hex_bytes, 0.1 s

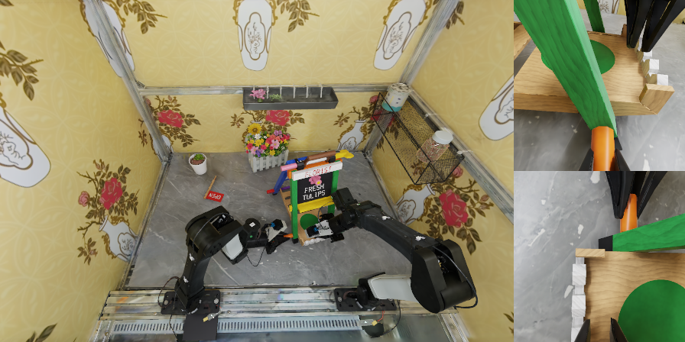R 224 802 355, -50 86 5, -27 -21 94, 16. L 107 844 363, 93 31 22, 25 -7 -97, 16. Camera 889, -1 76 65, 100 1 0

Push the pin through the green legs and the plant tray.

8058098037FA80D800D618017FA801800800800D8F
